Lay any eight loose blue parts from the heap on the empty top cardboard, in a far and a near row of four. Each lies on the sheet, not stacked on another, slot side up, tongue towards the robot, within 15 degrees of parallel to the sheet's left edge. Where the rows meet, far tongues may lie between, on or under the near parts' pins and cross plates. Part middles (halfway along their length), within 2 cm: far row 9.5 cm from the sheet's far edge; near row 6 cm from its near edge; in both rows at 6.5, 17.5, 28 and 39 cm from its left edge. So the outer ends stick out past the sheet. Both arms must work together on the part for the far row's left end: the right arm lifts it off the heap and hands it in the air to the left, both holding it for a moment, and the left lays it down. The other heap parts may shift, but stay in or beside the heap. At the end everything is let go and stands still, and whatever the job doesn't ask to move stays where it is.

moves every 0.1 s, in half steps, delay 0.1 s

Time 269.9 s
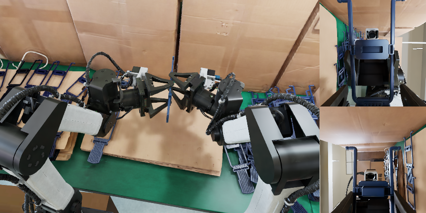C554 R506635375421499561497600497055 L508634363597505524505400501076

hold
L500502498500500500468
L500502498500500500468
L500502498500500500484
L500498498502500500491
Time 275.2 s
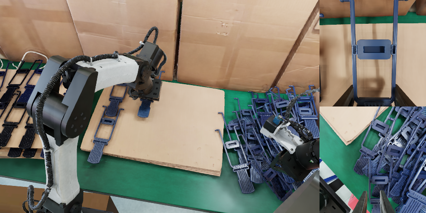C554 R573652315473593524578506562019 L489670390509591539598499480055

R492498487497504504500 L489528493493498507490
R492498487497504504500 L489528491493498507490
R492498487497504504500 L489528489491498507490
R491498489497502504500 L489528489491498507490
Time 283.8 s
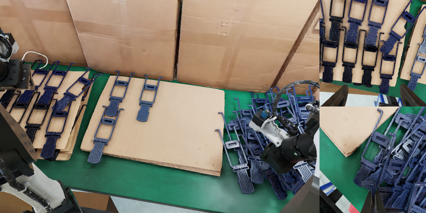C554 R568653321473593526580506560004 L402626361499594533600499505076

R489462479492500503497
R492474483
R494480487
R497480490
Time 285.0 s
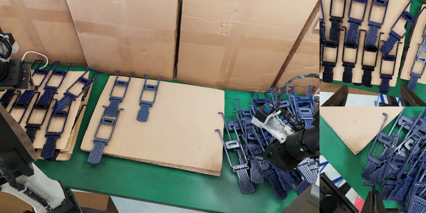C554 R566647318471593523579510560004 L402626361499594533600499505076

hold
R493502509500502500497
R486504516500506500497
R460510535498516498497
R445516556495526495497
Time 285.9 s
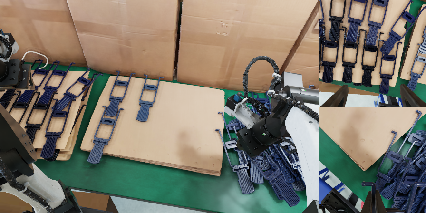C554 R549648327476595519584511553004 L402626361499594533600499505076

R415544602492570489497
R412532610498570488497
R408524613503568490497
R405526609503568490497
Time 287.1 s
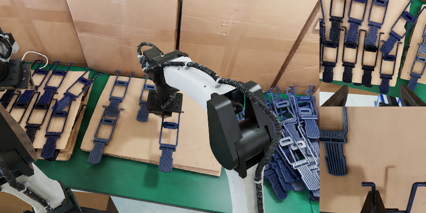C554 R501665362499599511599503485004 L402626361499594533600499505076

R504558512501508494497
R505554509503506496497
R505550509501504496497
R507546507501502494497
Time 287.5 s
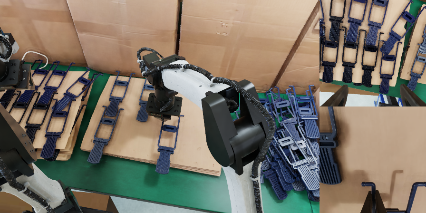C554 R502669362500600509598502481004 L402626361499594533600499505076

R505540507501502494497
R505538505501502494497
R507538505501502494497
R507538505501502494497
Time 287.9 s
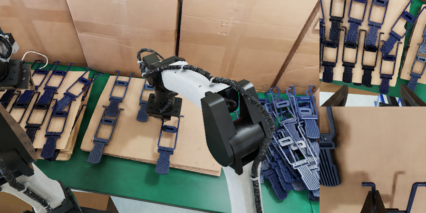C554 R502670363500599510598502481004 L402626361499594533600499505076

R506534503
R503520504
R501506504
R498498502
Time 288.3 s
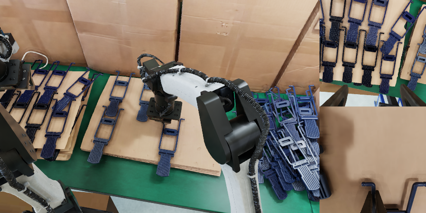C554 R503675363503599510598499480004 L402626361499594533600499505076

hold
R499498496
R499498496
R499496496
R500496498
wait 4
R500496500500500502517
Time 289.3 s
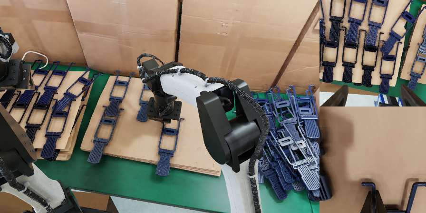C554 R502675363503599511598499480004 L402626361499594533600499505076

R500496500500500502517
R498496500500500502513
hold
hold
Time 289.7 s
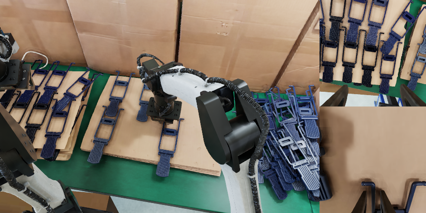C554 R502675363503599511598499480020 L402626361499594533600499505076

hold
R498484500
R500472498
R501442496
R505410491
R534392481509492507500
R566388467516482512500
R602404448520472517500
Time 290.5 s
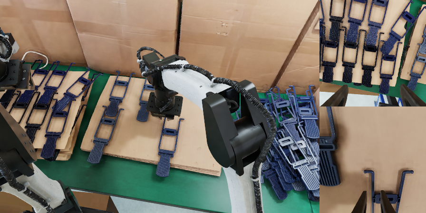C554 R504666362501599513598501482020 L402626361499594533600499505076

R623428452523466519500
R624452460527460523500
R615464467531454524500
R609474468533450524500
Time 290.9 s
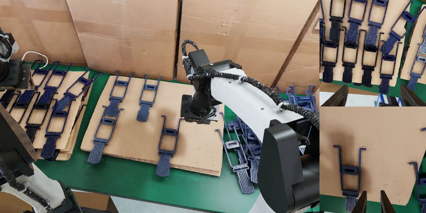C554 R527655350492598520599510491020 L402626361499594533600499505076

R607478470535450524500
R605480470537446523500
R603482466537444523500
R593482468539444521500
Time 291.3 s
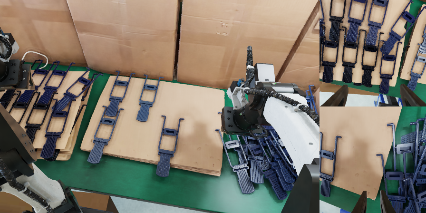C554 R549653342478593530598521505020 L402626361499594533600499505076

R580482463537444521500
R556484462531446520500
R540488467525450519500
R517488480520458517500
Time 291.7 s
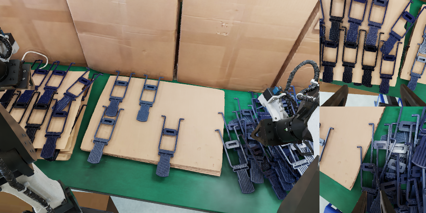C554 R567653337467586538594525524020 L402626361499594533600499505076

R509480491520468514500
R496478499516478512500
R490478503511484511500
R489482506509490511500
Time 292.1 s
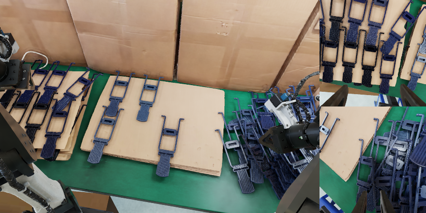C554 R571653334460583538589526537020 L402626361499594533600499505076

R491482505507494509500
R493484505505496509500
R493484505505496509500
R495488505505498509500
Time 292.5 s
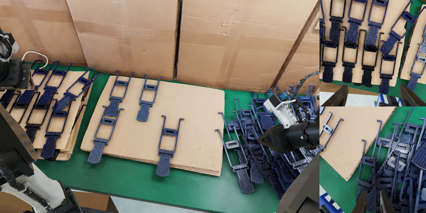C554 R570652334458582538588527540020 L402626361499594533600499505076

R496492503503500506500
R496496501
hold
hold
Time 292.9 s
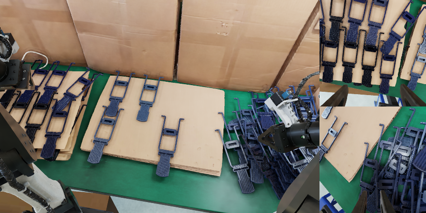C554 R569651334455580539586529541020 L402626361499594533600499505076

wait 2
R497510508
R494520515
R485548526
R475576538
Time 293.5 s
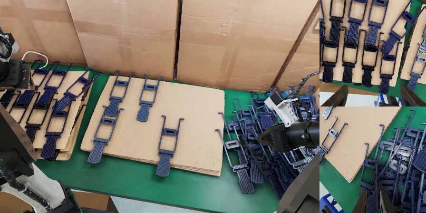C554 R569651335455580540586529541020 L402626361499594533600499505076

R474580532
R483568524
R501540520505506495500
R504526516505504495500
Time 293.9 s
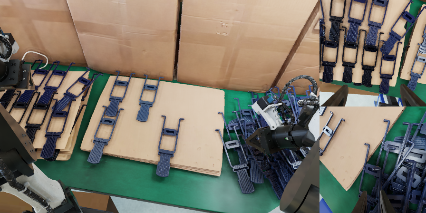C554 R564660338452580537585531542020 L402626361499594533600499505076

R504518512
R501518506
R499518504
R498516502
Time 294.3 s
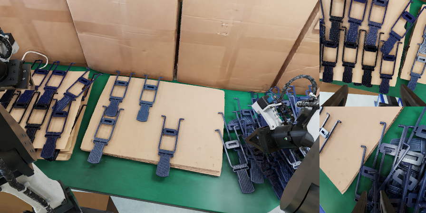C554 R565661339454579539586530542020 L402626361499594533600499505076

R496514501
R498510500
R500506500
hold
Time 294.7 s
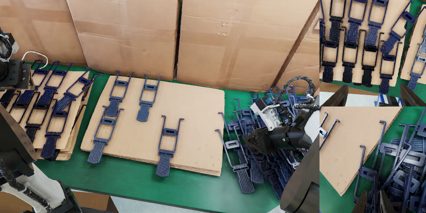C554 R565663340454579540586529541020 L402626361499594533600499505076

hold
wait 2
R503512504
R501520508502502498500
R499528508
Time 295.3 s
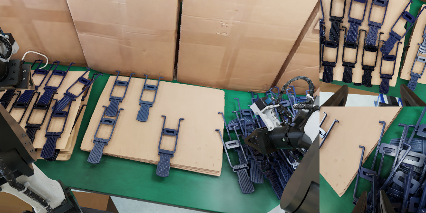C554 R565664340454579540586529541020 L402626361499594533600499505076

R495526505
R499518504500500498500
R499512504
R503506504
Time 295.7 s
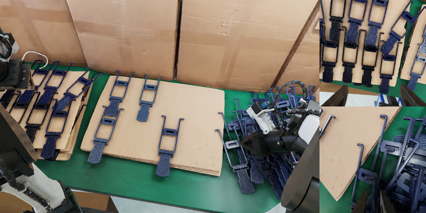C554 R563668340454579539586530541020 L402626361499594533600499505076

R503502504
hold
hold
hold
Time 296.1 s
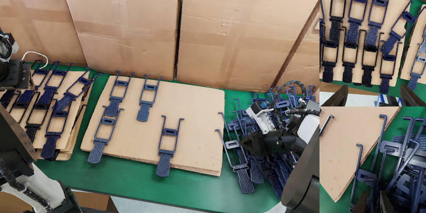C554 R563668340454580539586530541020 L402626361499594533600499505076

hold
R502500500500500500480
R502500500500500500480
R502500500500500500494
hold
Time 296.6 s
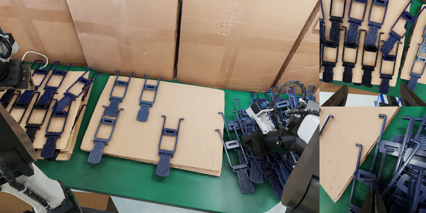C554 R563668340454580539586529541004 L402626361499594533600499505076

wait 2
R494496497
R487494494
R481490492
R474488489
R468484488
R468484488
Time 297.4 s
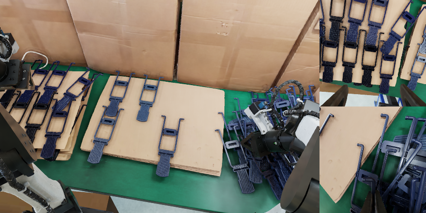C554 R562668340455580539587529541004 L402626361499594533600499505076

R479484491
R487486494
R494482497
R494476497
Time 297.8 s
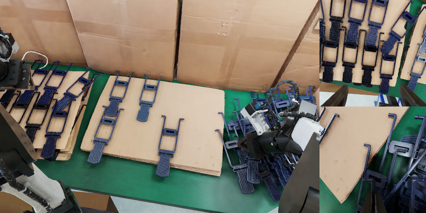C554 R559668339454580539586529541004 L402626361499594533600499505076

R494460497
R494444497
R494424499
R496406503
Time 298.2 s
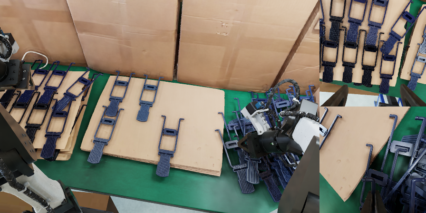C554 R559665338454580539586530541004 L402626361499594533600499505076

R496400501
R493404493
R488422487
R488440485
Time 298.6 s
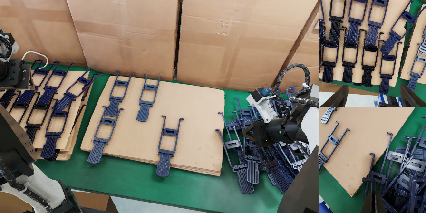C554 R560653341455580541587527541004 L402626361499594533600499505076

R488458485
R491468489
R491472493
R494470497
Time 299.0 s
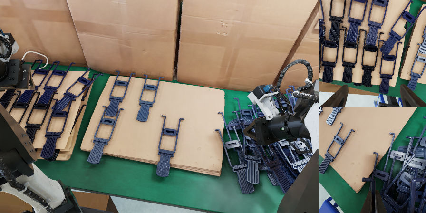C554 R559650339454580539586530540004 L402626361499594533600499505076

R496470499
R496470499
R496474499
R496484499
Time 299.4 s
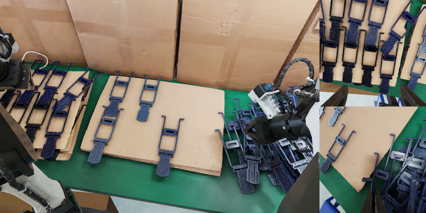C554 R559648339455580539587529541005 L402626361499594533600499505076

R496494499
hold
hold
hold
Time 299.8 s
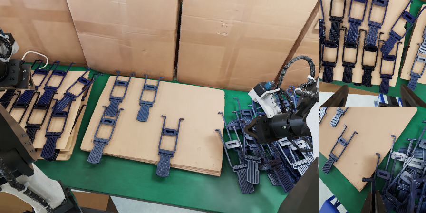C554 R558646339455580539587529541005 L402626361499594533600499505076

hold
R489502506500502500496
R477504509500506498496
R446510521499514492496
R423520530496522486496
R403530543494532483496
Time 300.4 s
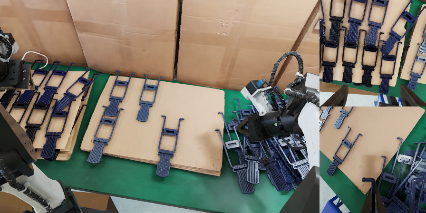C554 R550646339455581538587529541005 L402626361499594533600499505076

R401536557495542480497
R404536569497550480497
R407536577499556480497
R408538585499558480497
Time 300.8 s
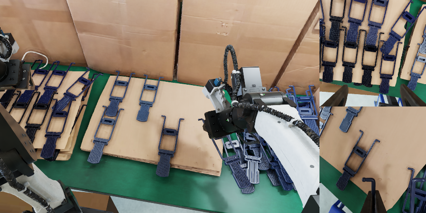C554 R528649342464586535591524534005 L402626361499594533600499505076

R405532591503560479496
R402516598509558479496
R398512598511558478496
R397516592511556478496
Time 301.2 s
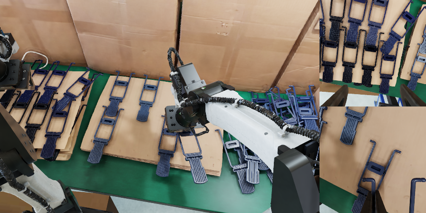C554 R506655350478592534597517517005 L402626361499594533600499505076

R400524582507554477496
R408534567501552476496
R413538560499550474496
R445560545499542474496
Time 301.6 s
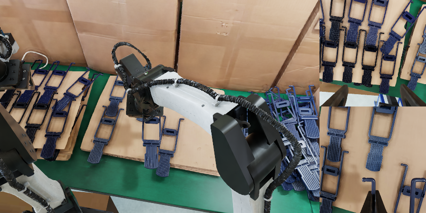C554 R483656363491592538599511499005 L402626361499594533600499505076

R474580532499536474496
R512586517497526476496
R526580517499518480496
R530560514504512485496
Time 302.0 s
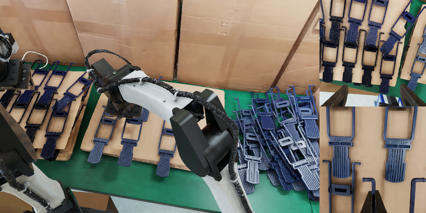C554 R473665366500593536599505486005 L402626361499594533600499505076

R526552515506510487496
R526548515506508487496
R523538519507506489496
R521534519507506489496
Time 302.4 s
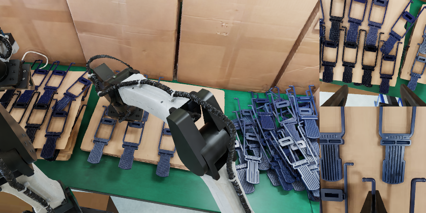C554 R474668366503594535599503483005 L402626361499594533600499505076

R520536517506506487496
R520536517506506487496
R520536517506506487496
R520532514505504489496
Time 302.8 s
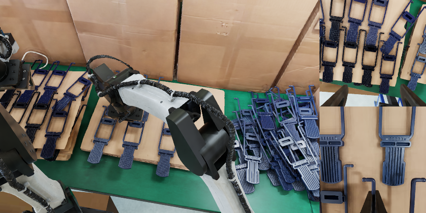C554 R474669367504593536598502483005 L402626361499594533600499505076

R515522510503502492496
R507508507
R503498506
R501496504
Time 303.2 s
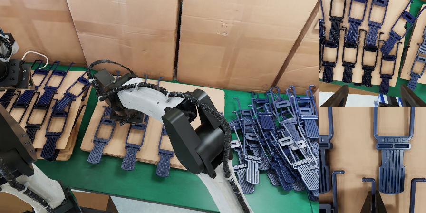C554 R476673367508593537598498482005 L402626361499594533600499505076

hold
hold
hold
R500498500500500502517
R500498500500500502517
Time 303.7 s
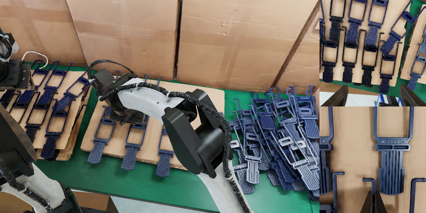C554 R476673368509592537598498481006 L402626361499594533600499505076

R500498500500500502513
hold
hold
hold
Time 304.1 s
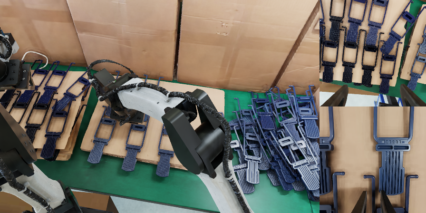C554 R476673368509592538598499481020 L402626361499594533600499505076

R499488496
R499476492
R500448484
R501420478
R523398463498500502531
R546380452501500504531
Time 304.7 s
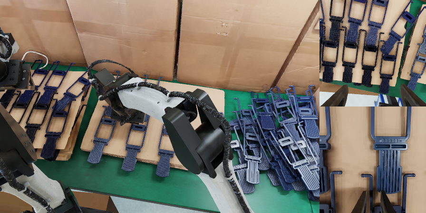C554 R477671367510593536598497481028 L402626361499594533600499505076

R580382435499500504516
R605406422
R622440417490500499500
R625464419488498500500
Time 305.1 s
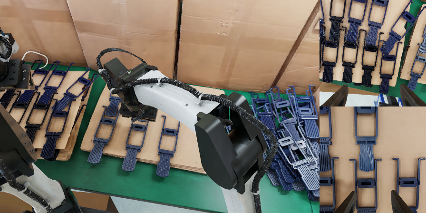C554 R489655359508592539598500480051 L402626361499594533600499505076

R620480418490496501500
R614488418490494503500
R609490421493494505500
R604492428497492506500
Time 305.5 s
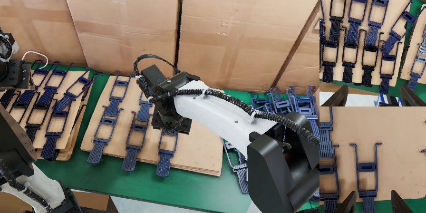C554 R512654346511594532597496477051 L402626361499594533600499505076

R602496430499492506500
R600498432499490506500
R598498435499490506500
R598500435497490506500
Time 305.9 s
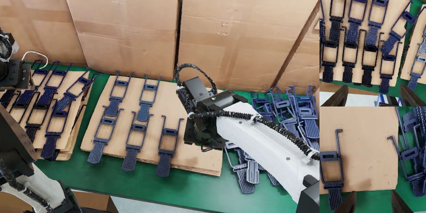C554 R532655334511595530597496475051 L402626361499594533600499505076

R598502433497488506500
R598506429495486505500
R587508428493482505500
R577510429491480505500
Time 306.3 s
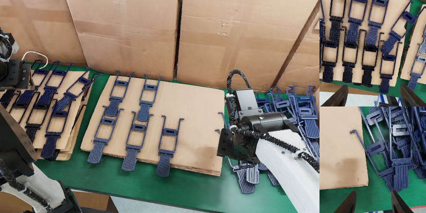C554 R552655325511595530596498471051 L402626361499594533600499505076

R554508438491478505500
R538508449491476507500
R515504462493476507500
R504504471495480507500
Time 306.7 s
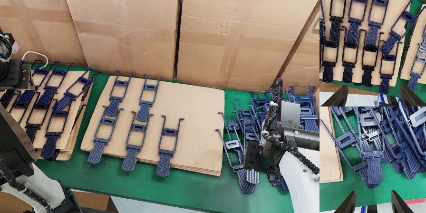C554 R566656317512595527596496472051 L402626361499594533600499505076

R489502481497482506500
R482500486499486508500
R481498490499488508500
R481498490499492508500
